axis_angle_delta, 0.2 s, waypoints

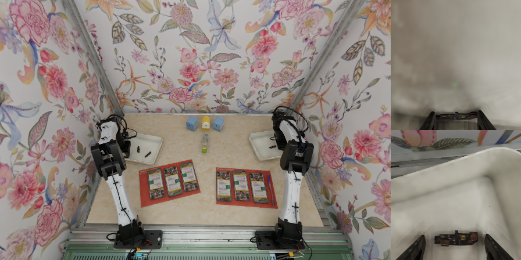R 490 -476 17, -4 -49 -87, -100 8 1, 61. L 417 472 16, -14 -1 -99, 4 -100 0, 46. Camera -113 67 913, 63 -1 -78, 0 -100 1

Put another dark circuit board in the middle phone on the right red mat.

right position: -0.2 -0.1 -0.1; rotation: 0.06 0.66 0.75 1.4; gripper: 6.2
left position: 0.3 -0.1 0.0; rotation: -0.73 0.68 -0.04 0.7; gripper: 4.1
